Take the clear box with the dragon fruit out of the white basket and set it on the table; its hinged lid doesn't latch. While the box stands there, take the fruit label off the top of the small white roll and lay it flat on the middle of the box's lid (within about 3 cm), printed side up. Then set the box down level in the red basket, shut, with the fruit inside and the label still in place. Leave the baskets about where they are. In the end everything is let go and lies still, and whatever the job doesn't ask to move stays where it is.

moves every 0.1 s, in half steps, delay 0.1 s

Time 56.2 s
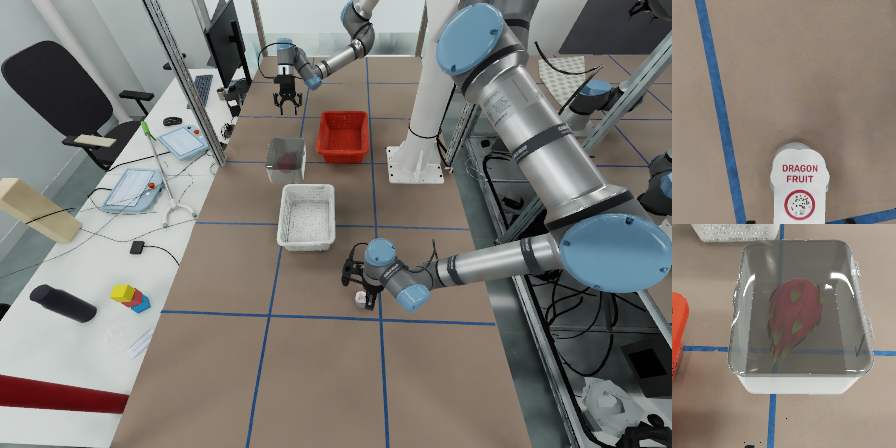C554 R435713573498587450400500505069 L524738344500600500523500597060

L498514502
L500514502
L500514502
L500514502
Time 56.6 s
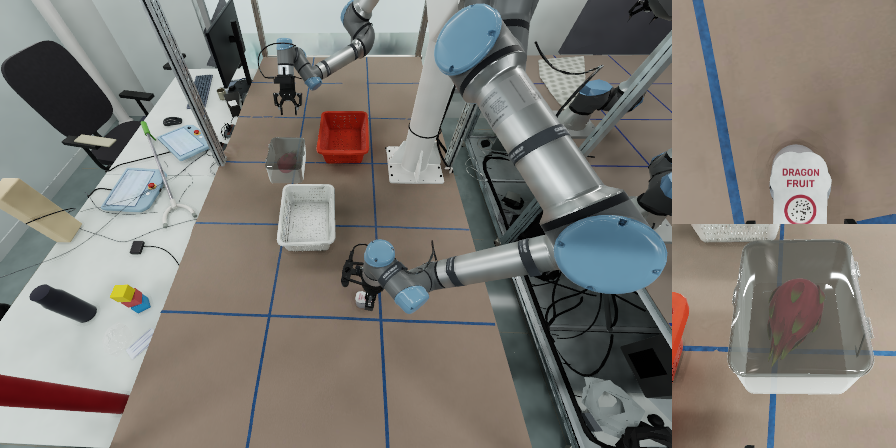C554 R435713573498587450400500505069 L524740344500600500523500597060

L500512502
L500510502
L500510502
L500508502
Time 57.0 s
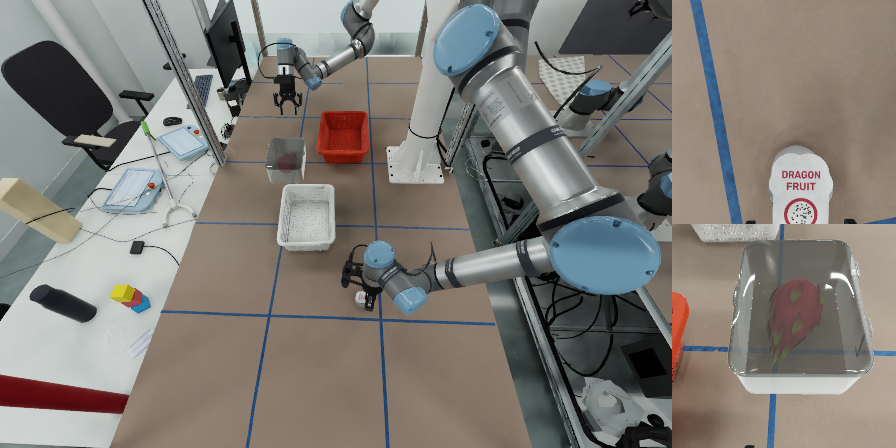C554 R435713573498587450400500505069 L524741344500600500523500597060

L498508500
L498508500
L498508500
L500508502
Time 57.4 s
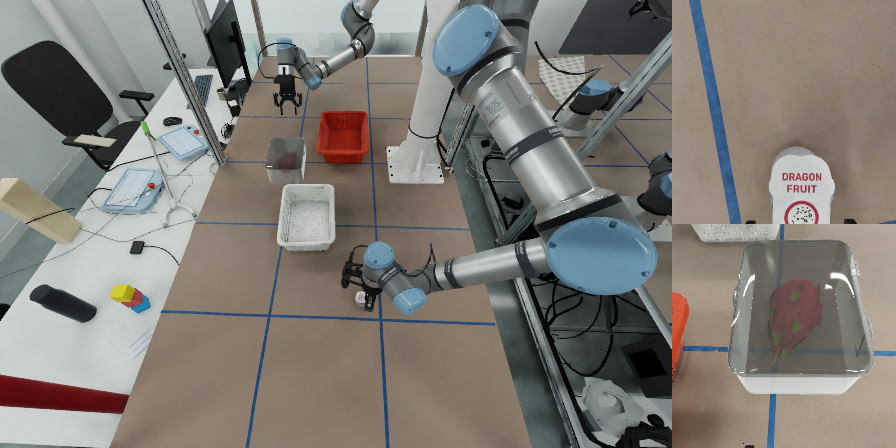C554 R435713573498587450400500505069 L524742344500600500523500597060

L500508502
L500508502
L500508502
L500508502
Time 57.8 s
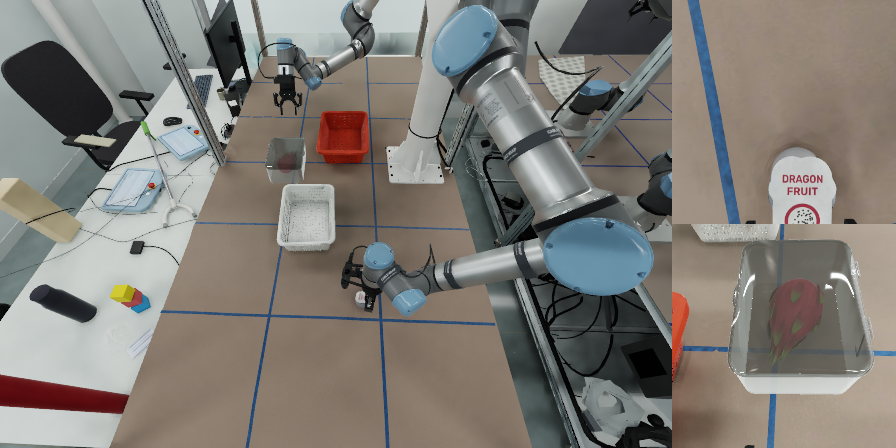C554 R435713573498587450400500505069 L524743344500600500523500597060

L500506502
L500504502
L500502502500500500460
L500502500500500500460
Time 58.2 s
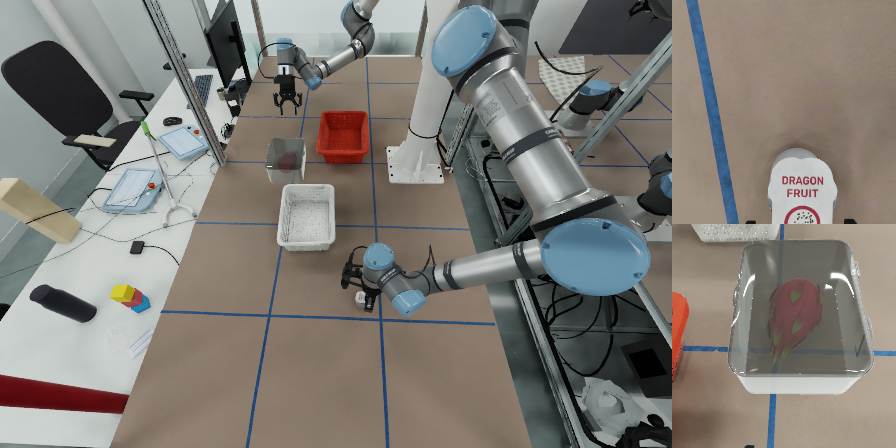C554 R435713573498587450400500505069 L524744344500600500523500597060

L500502500500500500460
hold
L500500500500500500460
L500500500500500500461
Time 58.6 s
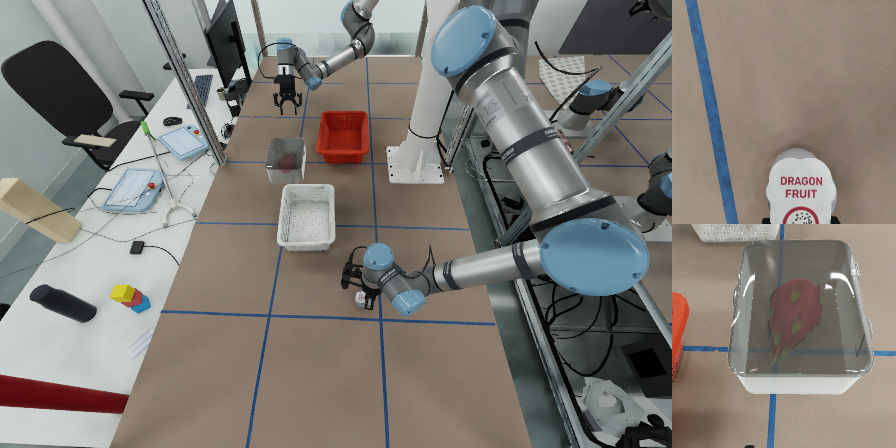C554 R435713573498587450400500505069 L524744344500600500523500597040

L500500500500500500461
L500500500500500500461
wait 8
L500490500
L500482500
L497462508
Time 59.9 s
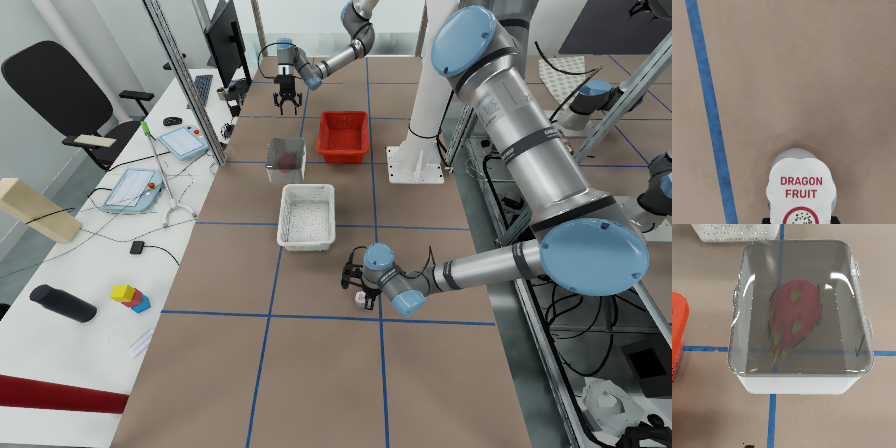C554 R435713573498587450400500505069 L524744344500600500523500597040

L493446515
L481432540500502500490
L469424563
L457414588500506500490
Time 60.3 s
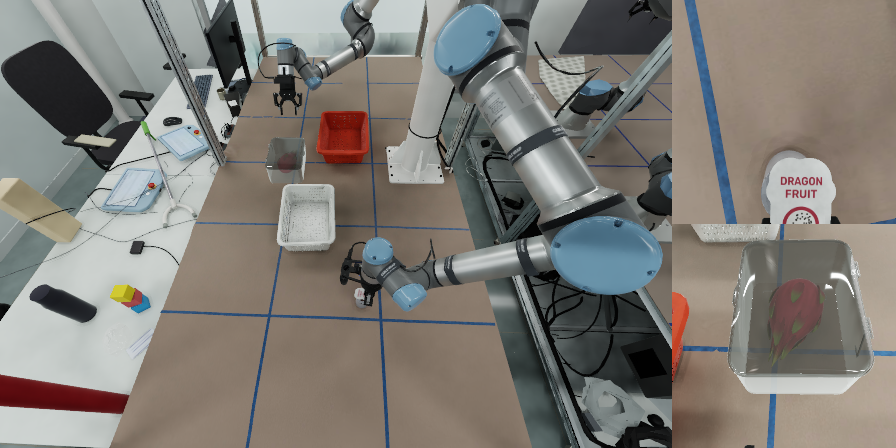C554 R435713573498587450400500505069 L522739347500600500523500597040

L449408607500506500490
L444404617500508500490
L440400625500508500490
L439398630500508500490
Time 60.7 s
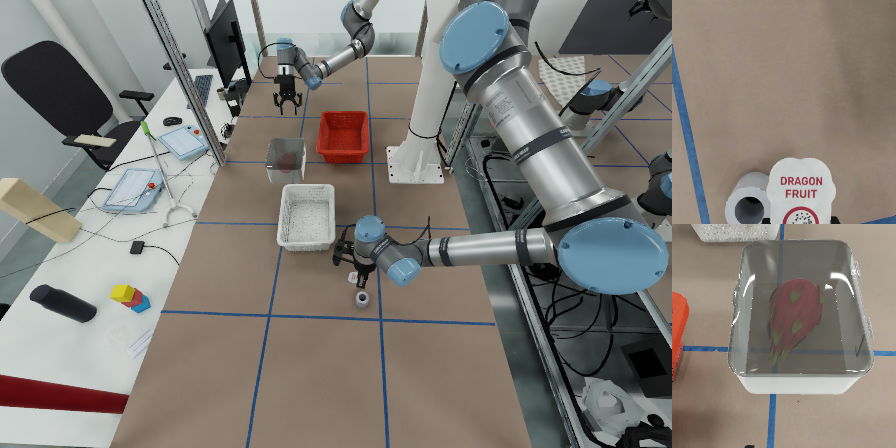C554 R435713573498587450400500505069 L517729359500600500526500597040

L439398630500508500490
L437398632500508500490
L437398632500508500490
L437398632500506500490
